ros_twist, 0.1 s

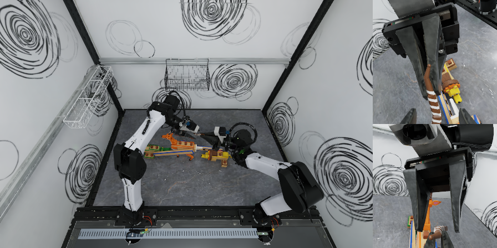R 310 -22 269, 26 96 8, 94 -27 22, 6. L 320 15 268, -16 -82 -54, -81 42 -41, 42. Camera -126 65 886, 64 -1 -77, 0 -100 1

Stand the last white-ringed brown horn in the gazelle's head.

right_twist: {linear: {x: 0.000, y: 0.000, z: 0.000}, angular: {x: 0.00, y: 0.00, z: 0.00}}
right_gripper: {position: 0.000}
left_twist: {linear: {x: -0.002, y: 0.018, z: 0.008}, angular: {x: 0.00, y: 0.00, z: 0.00}}
left_gripper: {position: 0.042}
